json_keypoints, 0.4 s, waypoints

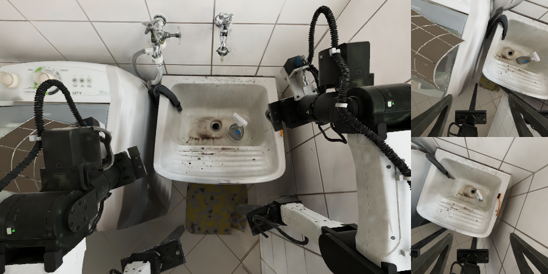R 274 -276 585, 45 -1 -89, 0 -100 1, 94. L 273 169 584, 44 0 -90, 0 -100 0, 94. Camera 124 -1 1038, 30 -10 -95, -33 -95 0
{"right": {"points": [219.6, -275.1, 692.0, 273.9, -219.0, 584.5, 274.3, -333.0, 585.7]}, "left": {"points": [220.1, 169.8, 691.6, 273.1, 112.3, 584.2, 273.1, 226.3, 583.7]}}

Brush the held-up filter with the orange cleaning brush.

{"right": {"points": [220.1, -278.5, 683.7, 275.4, -251.9, 576.9, 275.1, -307.5, 577.4]}, "left": {"points": [218.7, 166.5, 687.7, 274.5, 142.3, 579.3, 276.0, 206.3, 584.9]}}
